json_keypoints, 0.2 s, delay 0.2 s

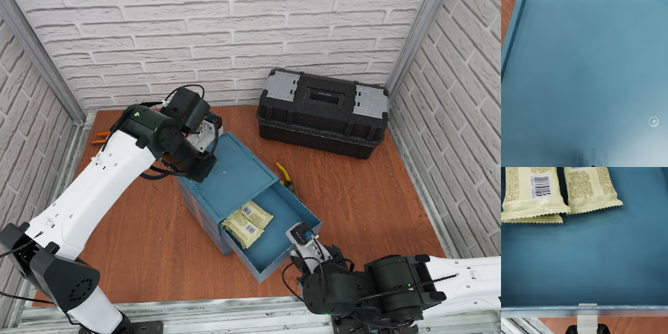R 106 -114 189, 62 43 -66, 58 -82 1, 11. L 311 86 240, 28 -21 -94, -58 -82 1, 0. Camera -91 -3 824, 57 -4 -82, -7 -100 0
{"right": {"points": [31.9, -165.6, 267.5, 97.5, -101.5, 188.6, 115.4, -126.8, 189.0]}, "left": {"points": [278.1, 110.7, 352.2, 305.6, 77.8, 239.6, 317.1, 94.1, 239.4]}}

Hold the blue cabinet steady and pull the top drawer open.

{"right": {"points": [17.8, -177.3, 268.9, 86.6, -117.6, 190.1, 98.2, -133.9, 190.4]}, "left": {"points": [282.5, 107.5, 338.7, 305.0, 78.5, 224.1, 316.5, 94.8, 223.9]}}
